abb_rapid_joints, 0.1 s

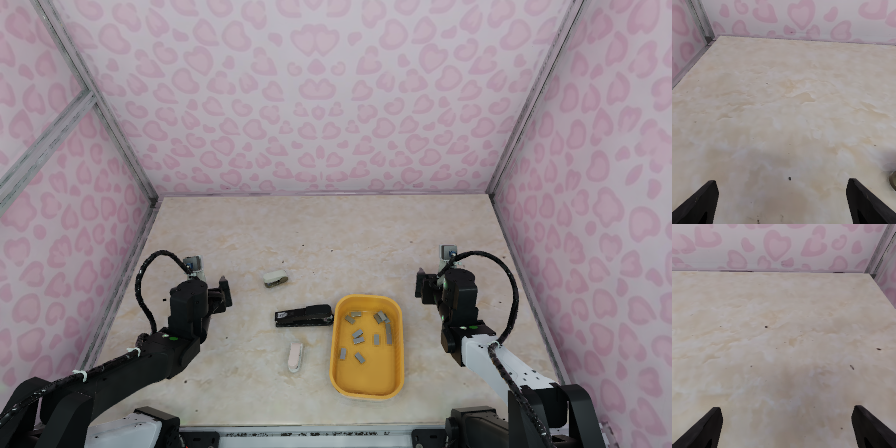R joints 4 67 23 19 7 1, 357 -301 123, 90 -6 -43, -5 -100 4, 82. L joints -17 69 20 21 -26 -11, 341 275 111, 89 17 -43, 18 -98 -3, 82. Camera -128 -51 883, 65 0 -76, -1 -100 -1
T_ROB_R: MoveAbsJ [4.2,67.3,22.8,19.4,7.1,0.7], vmax, fine, tool0;
T_ROB_R: g_MoveTo 82.3;
T_ROB_L: MoveAbsJ [-17.3,68.6,20.4,20.7,-25.6,-10.6], vmax, fine, tool0;
T_ROB_L: g_MoveTo 82.3;

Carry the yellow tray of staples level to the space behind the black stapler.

T_ROB_R: MoveAbsJ [7.4,60.8,26.5,3.9,9.8,4.3], vmax, fine, tool0;
T_ROB_R: g_MoveTo 79.3;
T_ROB_L: MoveAbsJ [-25.8,65.4,26.6,3.9,-32.1,-18.3], vmax, fine, tool0;
T_ROB_L: g_MoveTo 78.8;
